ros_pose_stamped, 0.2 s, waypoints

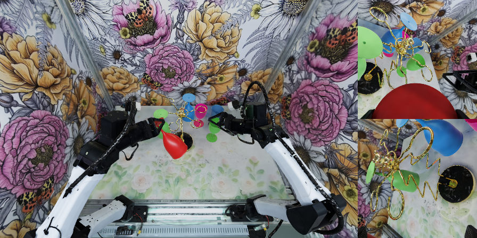R 317 -125 328, 53 70 -48, 18 -64 -75, 92. L 245 139 409, 72 -58 -38, -24 -72 65, 74. Camera -128 50 878, 65 0 -76, 0 -100 0
right_pose: {position: {x: 0.3165, y: -0.1251, z: 0.3284}, orientation: {x: -0.858, y: 0.040, z: -0.288, w: 0.423}}
right_gripper: {position: 0.0922}
left_pose: {position: {x: 0.2446, y: 0.1391, z: 0.4086}, orientation: {x: 0.831, y: 0.042, z: 0.412, w: 0.372}}
left_gripper: {position: 0.0741}

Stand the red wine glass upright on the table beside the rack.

right_pose: {position: {x: 0.2982, y: -0.1099, z: 0.3595}, orientation: {x: -0.820, y: 0.074, z: -0.260, w: 0.504}}
right_gripper: {position: 0.0934}
left_pose: {position: {x: 0.2506, y: 0.1403, z: 0.4248}, orientation: {x: 0.777, y: 0.157, z: 0.434, w: 0.429}}
left_gripper: {position: 0.0338}
